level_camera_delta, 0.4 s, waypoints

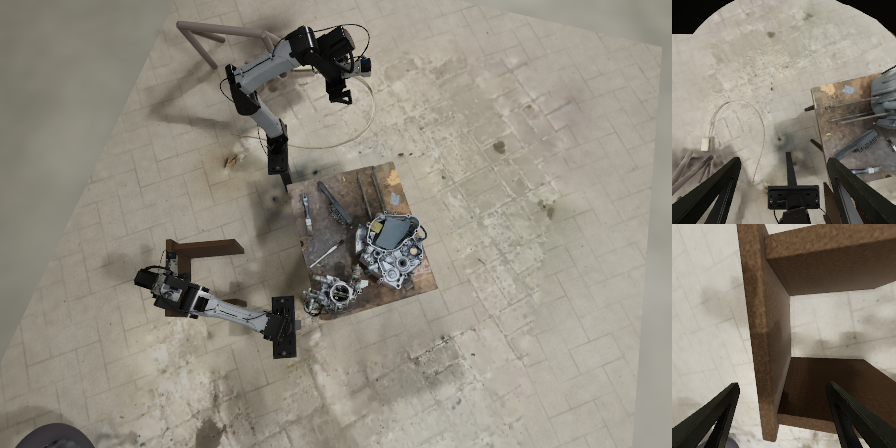R -643 1498 155, -24 95 21, 97 24 6, 88. L 42 1039 715, 49 87 2, 5 -1 -100, 92. Camera 1798, 0 97 25, 100 0 0

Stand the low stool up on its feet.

R464570510503496502499
